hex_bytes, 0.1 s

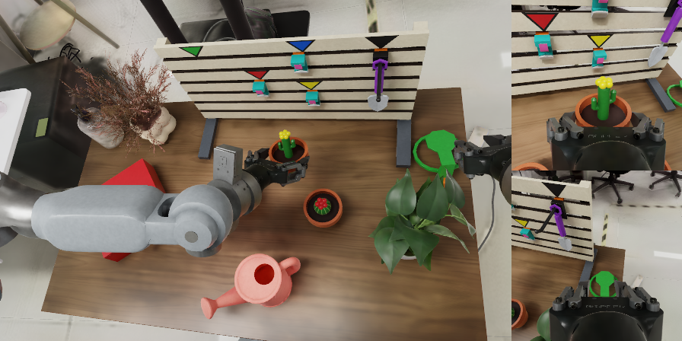R 190 591 273, -4 76 65, 100 0 6, 39. L -114 714 347, 36 68 64, 91 -11 -40, 82. Camera 857, -23 89 39, 97 26 0

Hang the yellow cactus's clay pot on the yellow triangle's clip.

8008008008008008009AB84882087F8307BE7E49A7
